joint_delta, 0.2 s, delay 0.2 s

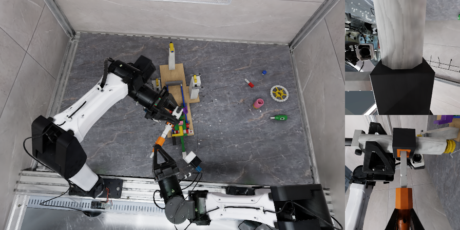R joints 96 92 40 51 73 99, 125 63 227, 92 39 -1, -7 13 -99, 15. L joints -27 103 87 -73 76 -98, 227 7 257, -43 -87 -24, 90 -41 -13, 28. Camera 23 20 829, 34 1 -94, 6 -100 1

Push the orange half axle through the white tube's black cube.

R491507503494500505485 L504504501521502498486
